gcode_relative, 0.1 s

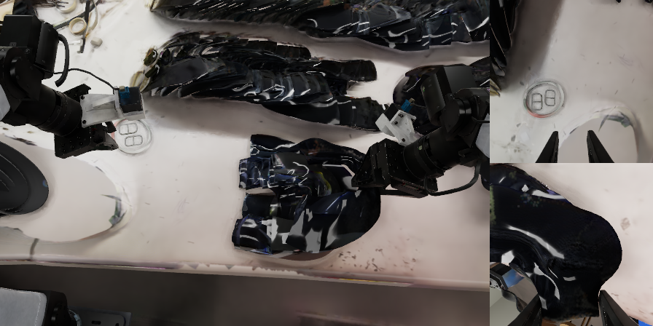R 284 -182 97, -8 44 -89, 1 -89 -45, 55. L 306 264 128, 19 -34 -92, -95 -31 -9, 30. Camera 18 13 723, 41 3 -91, 11 -99 2

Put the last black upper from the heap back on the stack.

T1 G91 G1 X-2.2 Y5.7 Z-2.4 A0.0 B0.0 C-0.6 S51.8
T2 G91 G1 X0.0 Y0.0 Z0.0 A0.0 B0.0 C0.0 S29.5
